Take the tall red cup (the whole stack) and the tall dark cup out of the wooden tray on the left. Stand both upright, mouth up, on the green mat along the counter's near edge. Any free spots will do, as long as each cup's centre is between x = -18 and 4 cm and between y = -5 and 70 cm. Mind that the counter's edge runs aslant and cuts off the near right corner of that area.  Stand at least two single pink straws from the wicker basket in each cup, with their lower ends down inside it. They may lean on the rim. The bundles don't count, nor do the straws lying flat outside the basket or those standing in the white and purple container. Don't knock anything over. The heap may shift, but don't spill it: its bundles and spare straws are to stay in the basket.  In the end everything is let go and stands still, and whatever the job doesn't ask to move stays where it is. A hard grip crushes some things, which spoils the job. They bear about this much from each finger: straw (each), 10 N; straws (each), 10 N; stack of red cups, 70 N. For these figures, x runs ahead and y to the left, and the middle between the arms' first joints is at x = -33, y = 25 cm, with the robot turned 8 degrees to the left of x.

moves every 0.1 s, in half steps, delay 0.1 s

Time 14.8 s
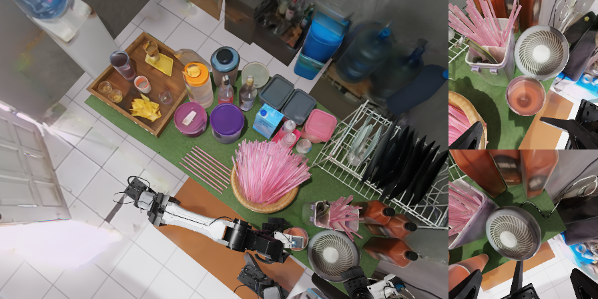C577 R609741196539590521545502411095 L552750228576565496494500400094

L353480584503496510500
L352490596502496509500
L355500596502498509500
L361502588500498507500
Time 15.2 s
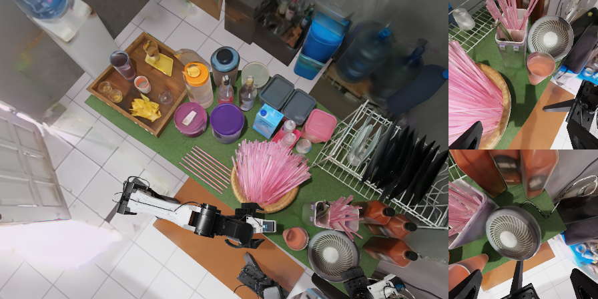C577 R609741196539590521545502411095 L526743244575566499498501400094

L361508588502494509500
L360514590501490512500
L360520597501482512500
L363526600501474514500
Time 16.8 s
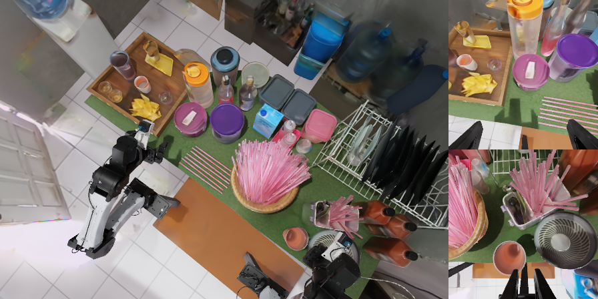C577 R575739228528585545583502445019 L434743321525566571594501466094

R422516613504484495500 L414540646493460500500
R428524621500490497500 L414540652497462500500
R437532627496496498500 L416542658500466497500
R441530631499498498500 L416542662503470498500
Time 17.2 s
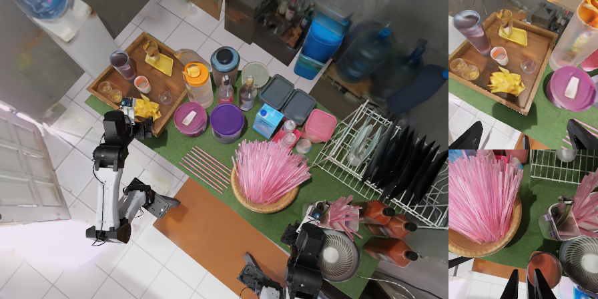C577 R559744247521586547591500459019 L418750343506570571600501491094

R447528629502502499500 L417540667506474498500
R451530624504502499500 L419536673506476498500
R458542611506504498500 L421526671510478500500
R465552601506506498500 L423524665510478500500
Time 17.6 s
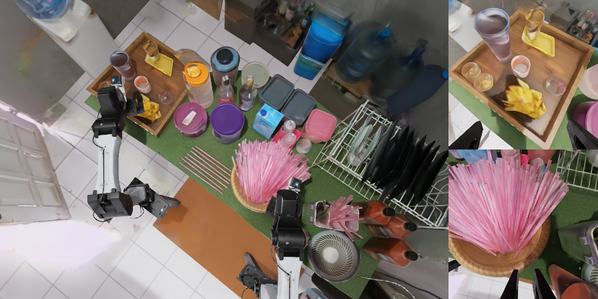C577 R550751267519587545593500462019 L405759367496572570600501504094

R475554586506508498500 L432522640510480500500
R480554577506508498500 L440524620507480500500
R485544561506506498500 L453522587504484499500
R489536546505504496500 L464520569503486498500
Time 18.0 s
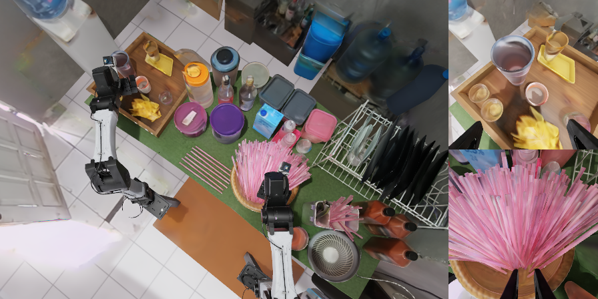C577 R545760279519587546592500461019 L396762385490569572599501513094

R493524528505504496500 L477518542500490497500
R498516514 L486518528499492498500
R499514506 L492518519498494497500
R498514501 L492520516498496497500
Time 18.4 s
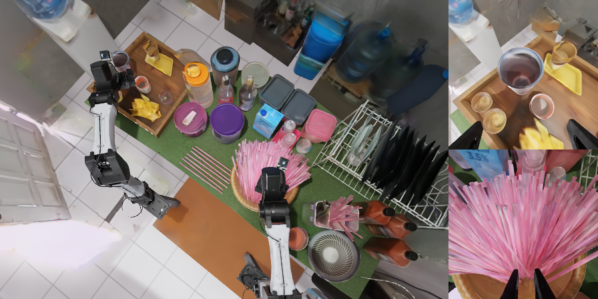C577 R545761282519586548592501461019 L394762389488568573599501515094

R500514500 L492520516
R499514498495502496500 L492520516
R499510498 L495520514
R499510498 L499514508
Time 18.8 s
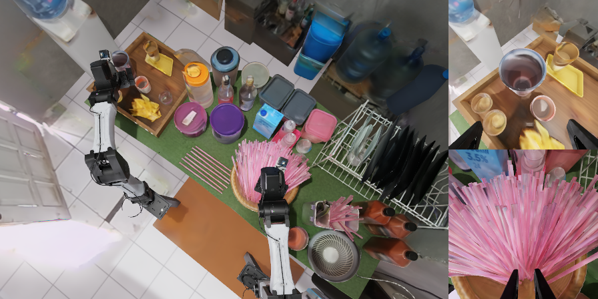C577 R545762282520586548592501460019 L393763390488568572599501516094

R500506497 L500504503
hold
hold
hold
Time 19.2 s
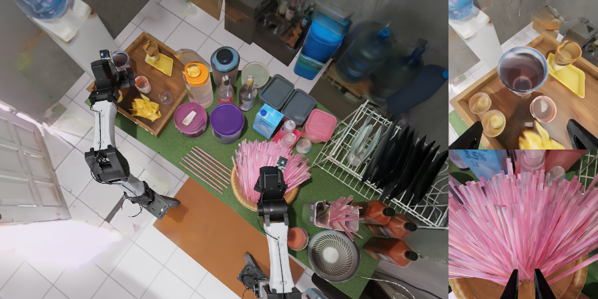C577 R545762282521586547591500460019 L393764391488569572599500517094

hold
hold
hold
hold
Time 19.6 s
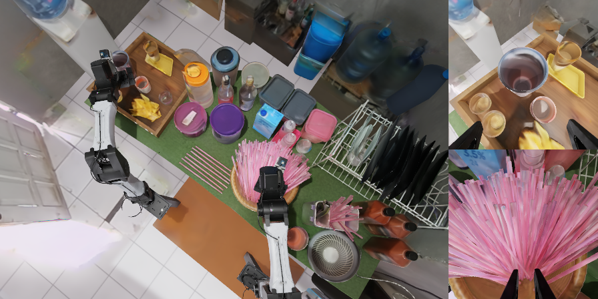C577 R545763282521586546591499460019 L393764391488568572599500517094

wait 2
L496514515
L496528531
L491546549
L489558558
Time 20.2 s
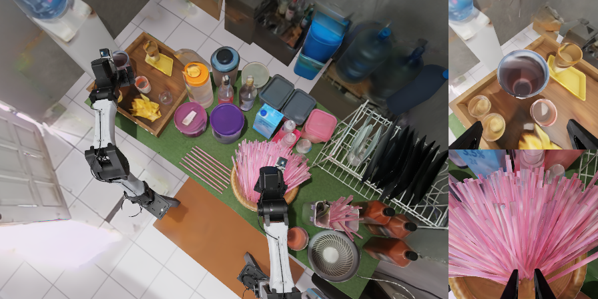C577 R545763282521586546591499460019 L392766393488568572599500517094

L488558561
L488550564
L487544562
L488542561
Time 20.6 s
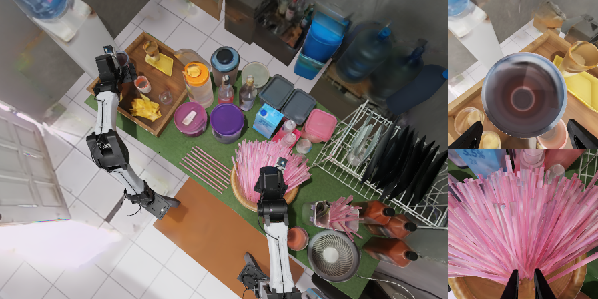C577 R545763282521586546591499460019 L390777404488570571599500517094

L490536550
L492530539
L496516521
L497506512
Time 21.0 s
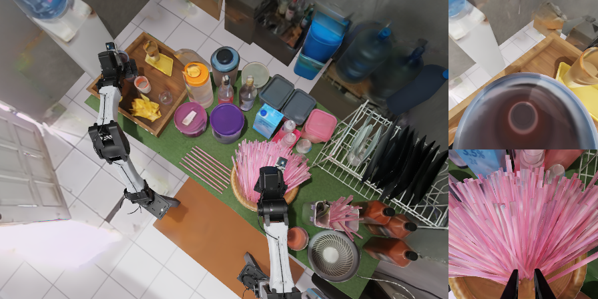C577 R545763282521586546591499460019 L389783410488569571599500517094

L498502504
L498504504
L498506501
L498506501
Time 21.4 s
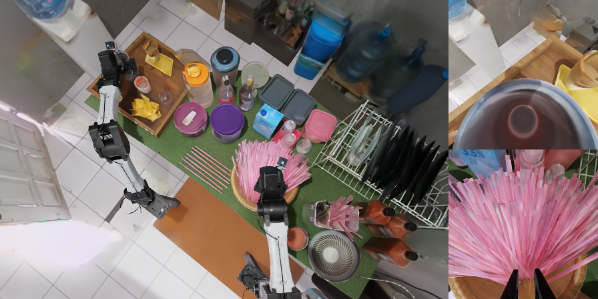C577 R545763282521586546591499460019 L389782411488568572599500517094

L498506501
L498508501
L500506500
hold
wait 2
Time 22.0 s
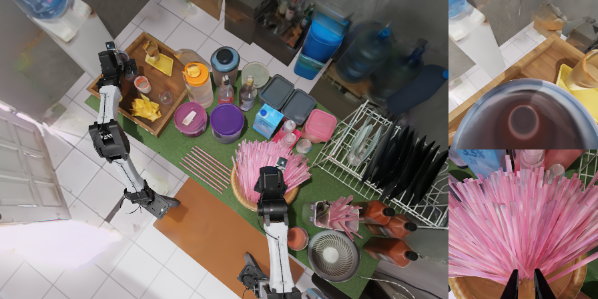C577 R545763282521586546591499460019 L389783411488569572599500517094

L500500500500500500495
L500500500500500500495
L500500500500500500490
L500500500498500501490
L500500500498500501490
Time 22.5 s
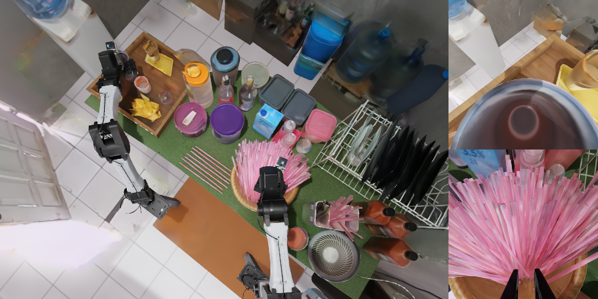C577 R545763282521586546591499460019 L389783411488569572599500517082

L500500500500500500490
L500502497498500501490
L500504497498500501490
L500504497497500500495
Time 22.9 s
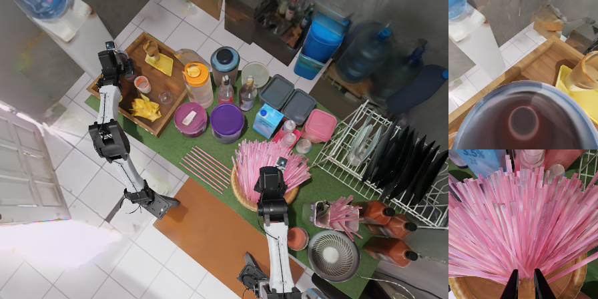C577 R545763282521586546592499460019 L389783411488568572599500517075

L500504497497500500495
L500504497498500501495
L500502497498500501505
L500484497
L500466497
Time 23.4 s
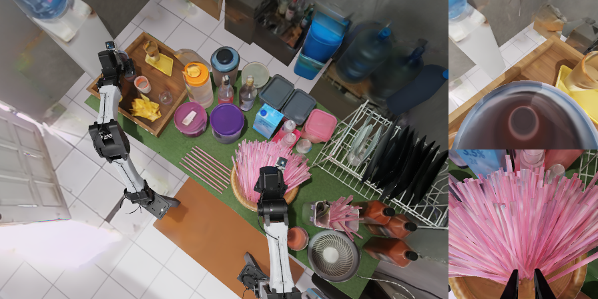C577 R545763282521586546592499460019 L389783411488569572599500517075

L502444499
L502424503
L501408504
L501404502
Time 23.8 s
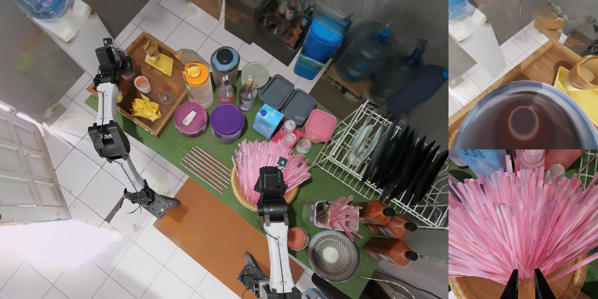C577 R545763282521586546592499460019 L388774411487569571598501517075

L502396499
L504388495
L508390487
L512398473496502498500
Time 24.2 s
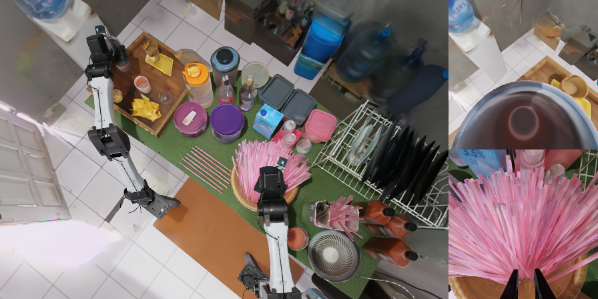C577 R545763282521586546592499460019 L388755414487566574598501517075

L530428443492508499500
L545454419490514497500
L568484387489522498500
L588470367499530498500
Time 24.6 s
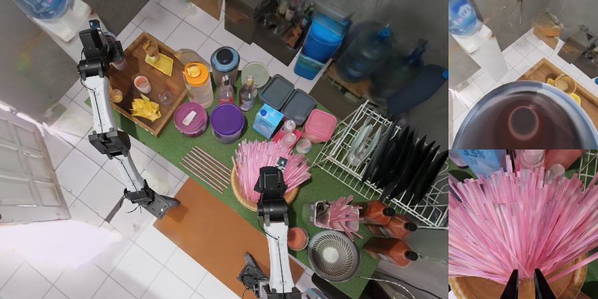C577 R545763282521586546592499460019 L390752404489573567599501515075

L603444363513536498500
L602422376526538498500
L599428386529536498500
L598448387524536499500
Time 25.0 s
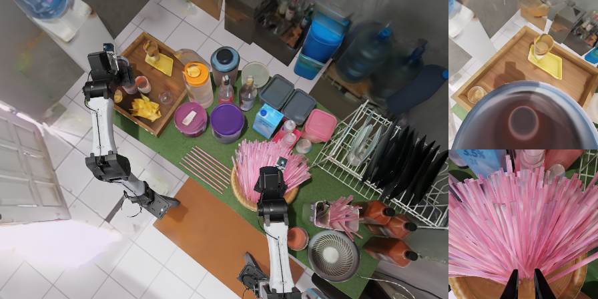C577 R545763282521586546592499460019 L405750380500575567600500500075

L598464384519536498500
L596472381516536498500
L596474378515536496500
L595476374515536496500
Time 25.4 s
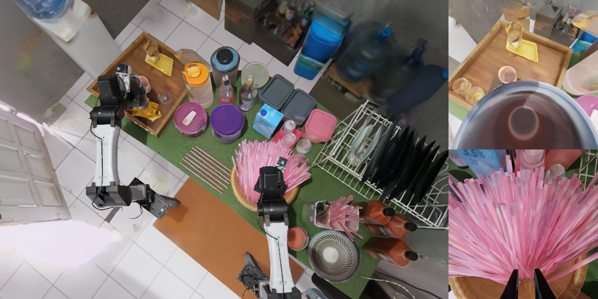C577 R545763282521586546592499460019 L417748363509573568599501485075

L595484369511534494500
L592494366508534494500
L584514372505530496500
L576532378502526496500
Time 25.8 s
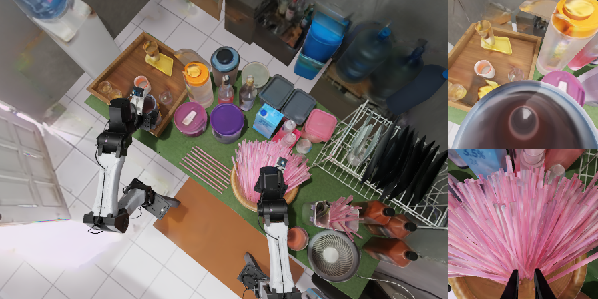C577 R545763282521586546592499460019 L432747342523569568594502467075

R501504522503498500500 L557562405502518496500
R503510540504494499500 L539580428502510496500
R505518564506492498500 L521592462
R505524576508488497500 L514586489508496494500
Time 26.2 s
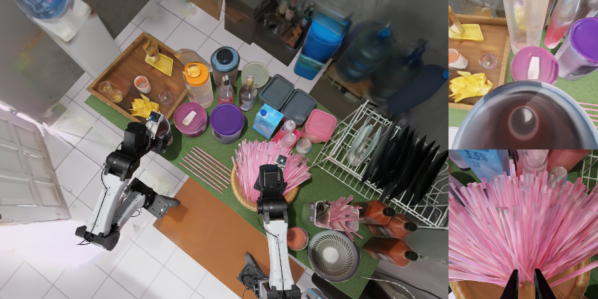C577 R544764286520586547592500461019 L442762324531573561588501453075

R507522582509486496500 L510574507513494490500
R509516583510486497500 L512566513517494490500
R508510571510486497500 L514546515519496488500
R510506560510488497500 L515528516519498488500
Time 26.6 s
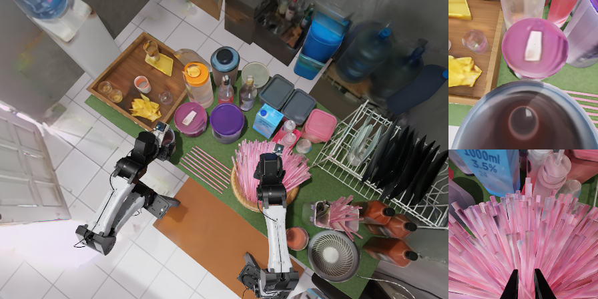C577 R545769298518584550594500467019 L442779322529575559589501455075

R511506534508492497500 L513512520519498488500
R513506520506494498500 L512508519517498490500
R513506510 L511508514514500489500
R514512505 L511510512514500489500
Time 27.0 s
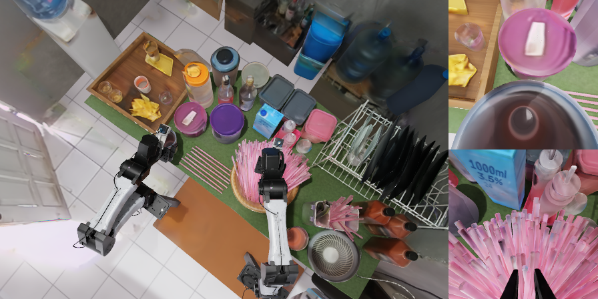C577 R546769302517583554595500470019 L442785323529573561590502456075

R510514500 L510500510514500489500
R508512497 L508500507510500493500
R506508498 L507498502505500494500
R506508498 L506500501504500495500
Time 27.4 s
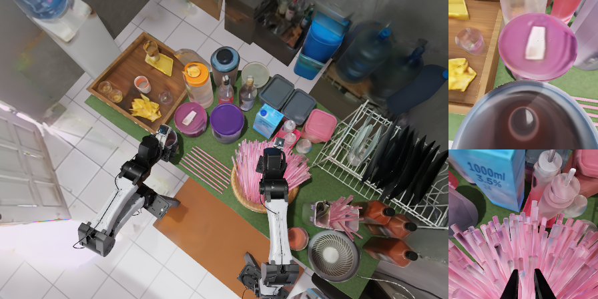C577 R546770303517582554595500470019 L443785324530570564590502456075

R505508496 L506500501504500495500
R505508496 L504500499504500495500
R505504496 L504500499504500495500
R504498499 L503500498
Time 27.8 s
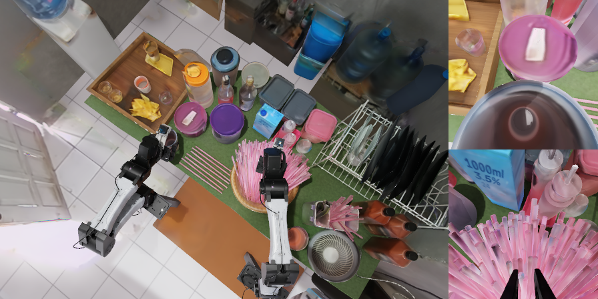C577 R547772302517583553595499470019 L443785324531569565590501456075

R502496499
R500496500
R499494498
R499492498
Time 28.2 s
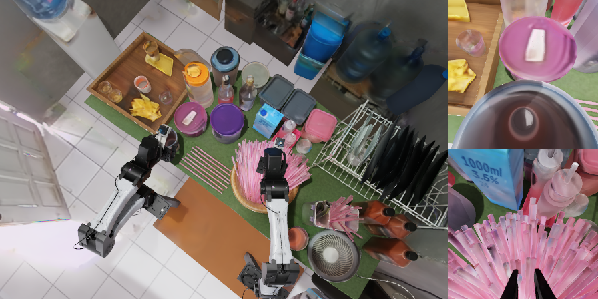C577 R547772302517583553596499470019 L443785324531568566590501456075

R499492498
R499492498 L502500499500500500520
R499492498 L502498499500500500520
R499492498 L500500500500500500513
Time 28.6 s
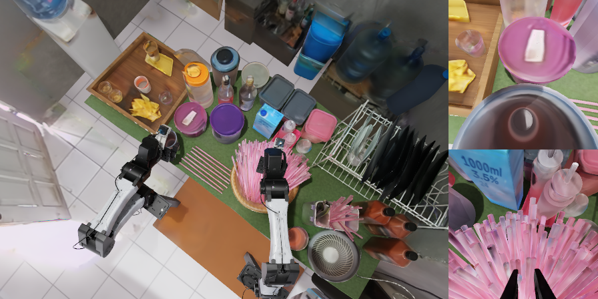C577 R547772302517583553596499470019 L444785324532568566590500456094

R500492500
R500494500
R500496500
L491484484
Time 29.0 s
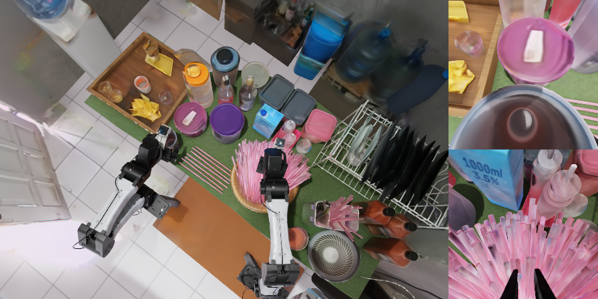C577 R547772302517583554596500470019 L444785324532568566590500456094

L483468470
L475450454
L472438446
L471426447
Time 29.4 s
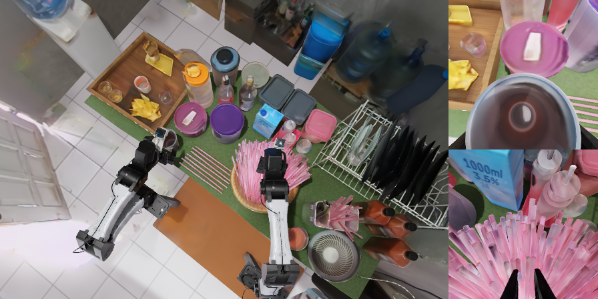C577 R547771302517583554596500470019 L442777320533565568590500456094

L468422447491500504500
L471410464489502506500
L476398478489504506500
L468408504488512507500
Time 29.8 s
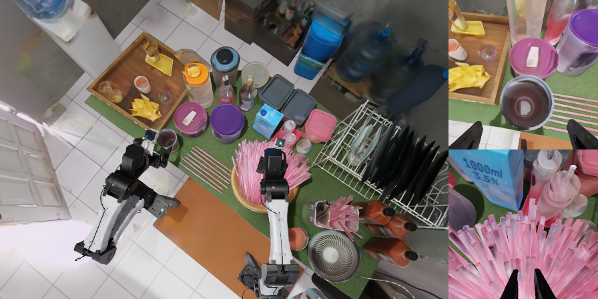C577 R547771302517583554596500470019 L437760316532563571591500459094

L460426520488518507500
R503502498 L435456546489532506500
R508508497500502500500 L431472561492552503500
R511510494 L429480575497564500500
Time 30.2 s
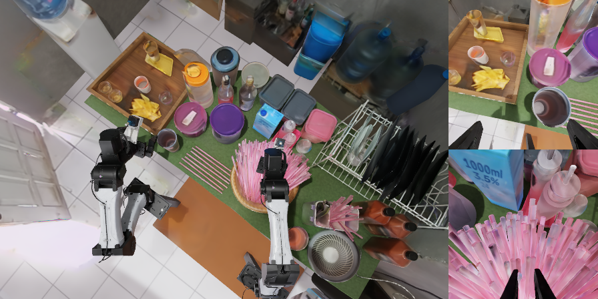C577 R547771302517582554596500471019 L421749326527569568593501462094

R512514493 L438480581502574496500
R509518496 L456474568508570494500
R506518498 L463468555511562494500
R503518500 L483468530511548494500
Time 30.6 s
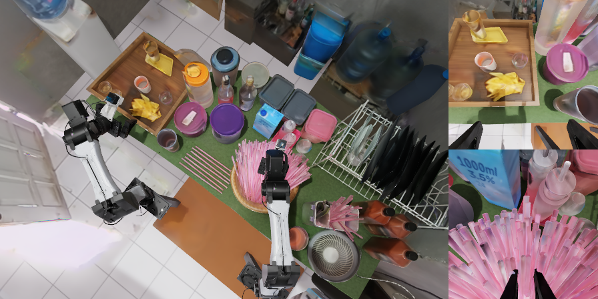C577 R548773301517583554595500470019 L406749342543571555579499439094

R503518500 L492476516507536492500
R503514500 L509486496503524490500
R503510500 L516488488500516490500
R503506500 L519490486499510488500
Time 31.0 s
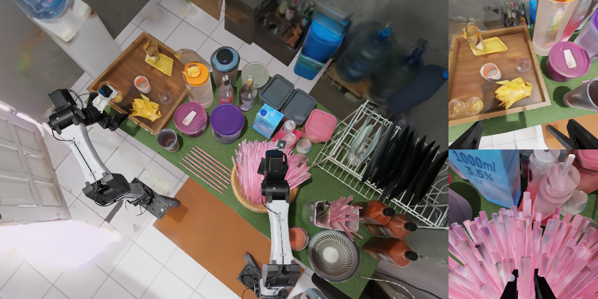C577 R548774301517583554595500470019 L403747346549570552571502429094

R503506500 L517488490499508488500
R502508499 L514488492499506488500
R502506499 L512490493499504488500
R503506498 L511494494498504491500
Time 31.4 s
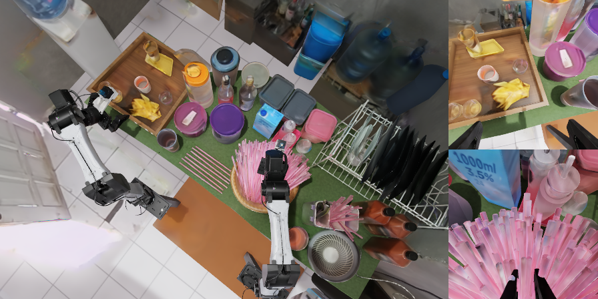C577 R548774302517583554595500470019 L404746345552569551569502428094

R503504500 L508498494497502492500
L503498498
hold
hold
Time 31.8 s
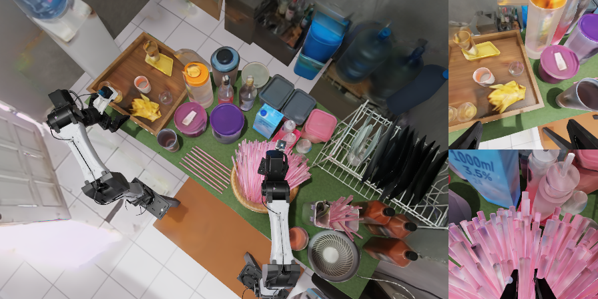C577 R549775302518582554595500470019 L405746344555567550568498427094

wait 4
R502502499
R502506499
R502510499
R502514499
R500512500
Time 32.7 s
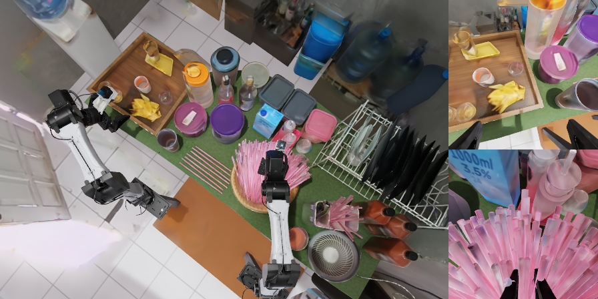C577 R549776301517583553595499470019 L405746344555567550568498427094

R501512502
R500510503
R500506503
R501504502
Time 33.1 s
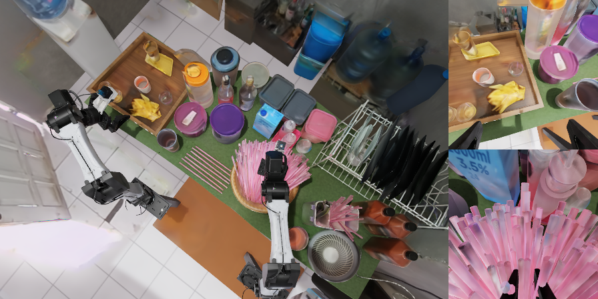C577 R549777301517583554595499470019 L405746344555567550568498427094

R501504502
R501504502
R501504502
R501504502
R501504502
hold
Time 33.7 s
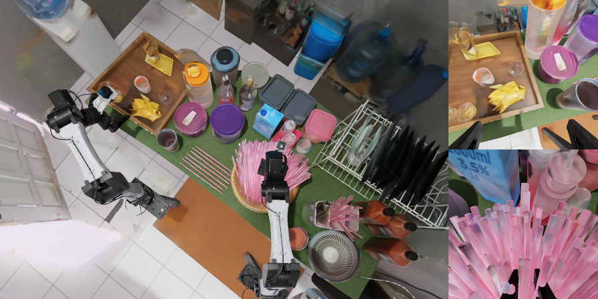C577 R549778301517582554595500470019 L405746344555567550568498427094

hold
hold
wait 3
R500504500498500501491
R500502500498502501491
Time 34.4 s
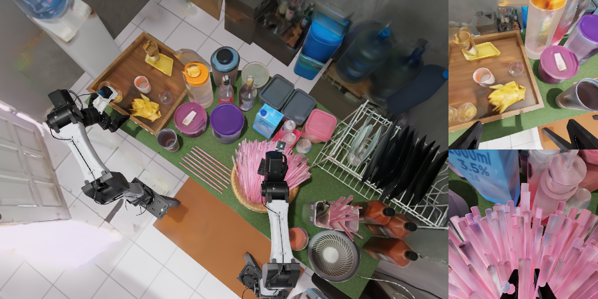C577 R549778301517582554595500470017 L405746344555567550568498427094

R499504498498500501495
R494502499
R494502499
R494504499
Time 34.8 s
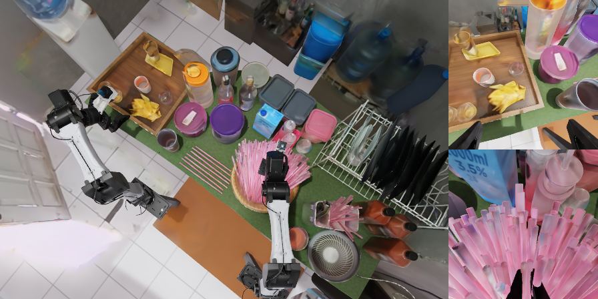C577 R550778301518582554595500469011 L405746344555567550568498427094

R497494500500500500500
R499486498503500500500
R503474508
R506462518504502499500
R510446533508500497500
R511446542508500497500
R514458539
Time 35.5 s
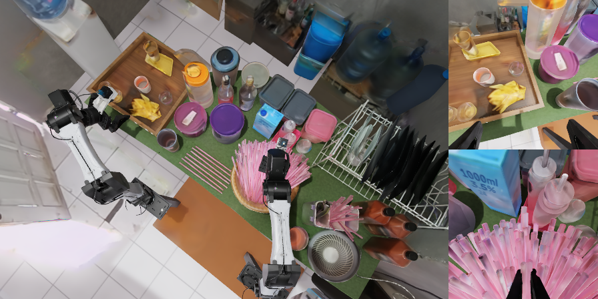C577 R550769306517579559595502470011 L405746344555567550568498427094

R518464534498502497500
R514460522498502497500
R508456511498500494500
R504458502
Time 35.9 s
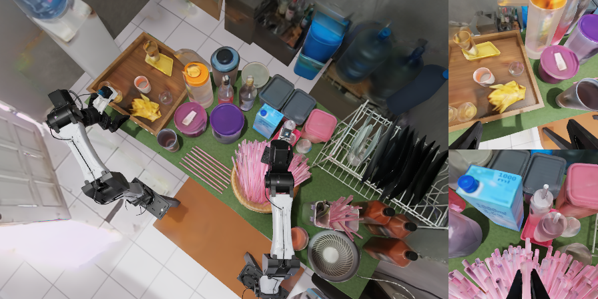C577 R551760312518577562595502470011 L405746344555567550568498427094

R503462500498500494500
R504486495495502496500
R505506494492502496500
R506514495492502496500
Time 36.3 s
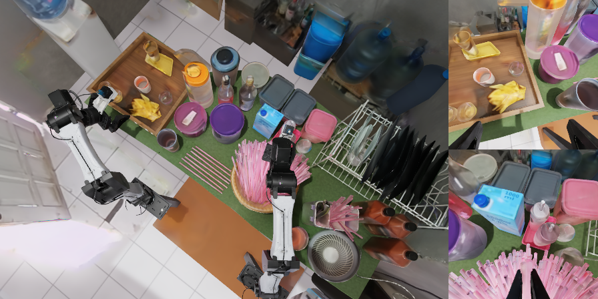C577 R551754312518576563595503470011 L405746344555567550568498427094

R506512498495502496500
R506508501496502495500
R507506502
R507506502
